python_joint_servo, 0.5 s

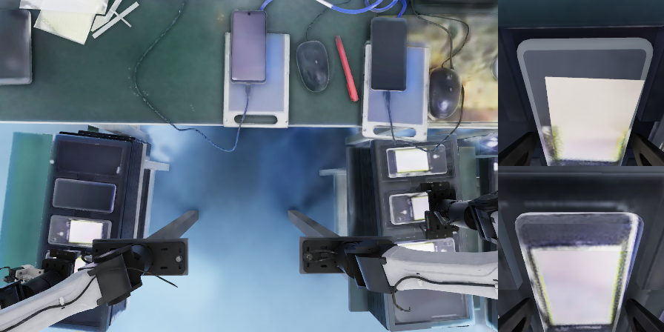R joints -71 122 44 -13 1 15, 90 -481 -129, -1 1 -100, -100 -7 0, 92. L joints 107 126 39 -3 0 23, -73 460 -154, 0 -2 -100, 99 -12 1, 92. Camera 177 1 705, 3 -2 -100, -1 -100 2
right.servo_j([-1.236, 2.121, 0.775, -0.221, 0.012, 0.254])
right.gripper.move(0.092)
left.servo_j([1.862, 2.195, 0.679, -0.061, 0.007, 0.401])
left.gripper.move(0.092)

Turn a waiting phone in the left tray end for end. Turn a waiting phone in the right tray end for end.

left.servo_j([1.858, 2.197, 0.687, -0.065, 0.014, 0.397])
